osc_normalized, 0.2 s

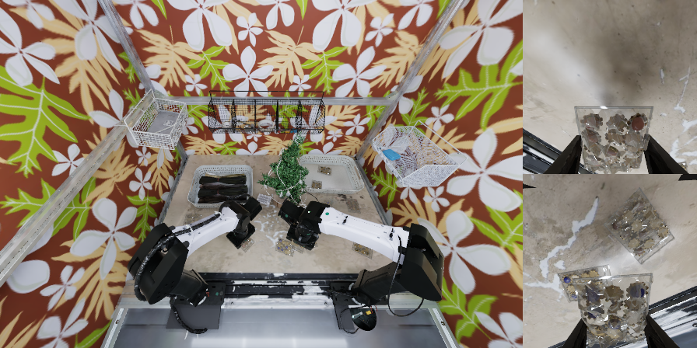R 169 -87 93, 0 -1 -100, -47 -88 1, 52. L 192 147 55, -1 1 -100, 74 -67 -2, 53. Camera -47 67 800, 63 0 -78, 0 -100 0

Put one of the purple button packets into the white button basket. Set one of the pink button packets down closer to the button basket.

[0.096, -0.147, 0.039, 0.002, -0.001, 0.025, 0.23, 0.007, -0.132, -0.077, -0.001, -0.004, 0.005, 0.23]
